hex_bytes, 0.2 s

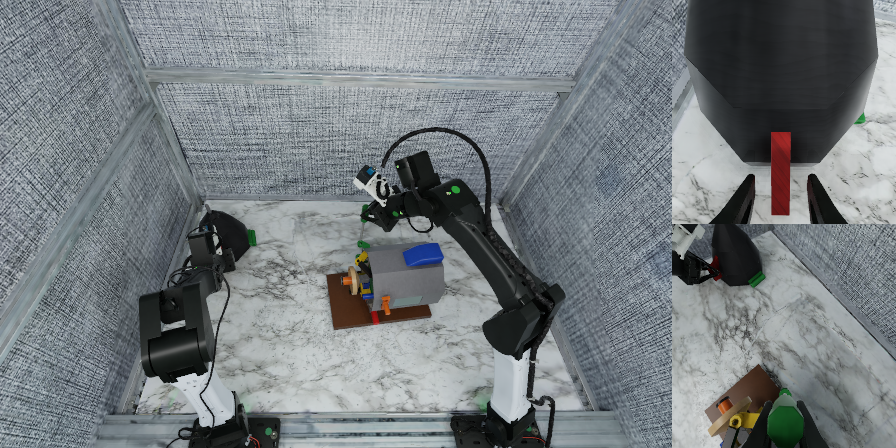R 93 607 526, -58 71 40, 57 0 82, 18. L -326 832 538, -15 69 70, 97 -5 25, 38. Camera 900, 2 78 63, 100 -3 0

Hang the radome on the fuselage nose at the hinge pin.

800800800800800800F2E7F97FA8008008008009A8
